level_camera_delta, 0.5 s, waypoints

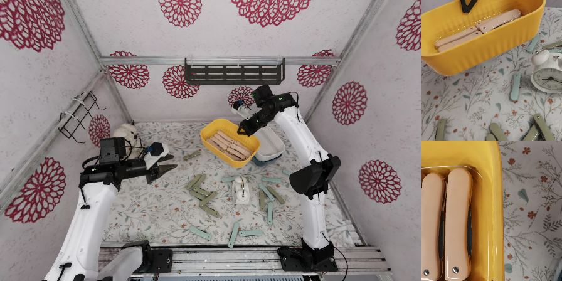R 135 552 512, -48 84 24, 68 18 71, 6. L -134 504 322, 81 39 44, 39 20 -90, 35. Camera 792, 0 77 64, 100 -1 0

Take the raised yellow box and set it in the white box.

R608508555502528500494 L484509496490484469501
